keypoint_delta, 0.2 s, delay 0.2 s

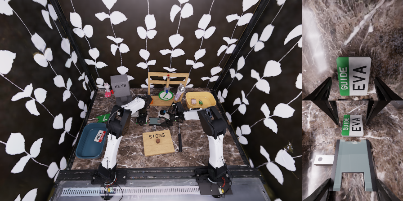R 88 859 509, -82 57 4, 5 0 100, 69. L -64 855 513, -10 100 0, 4 0 100, 73. Camera 873, 1 77 64, 100 -1 0

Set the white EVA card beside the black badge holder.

R500501499502501509501502487 L500498500502499507501501498
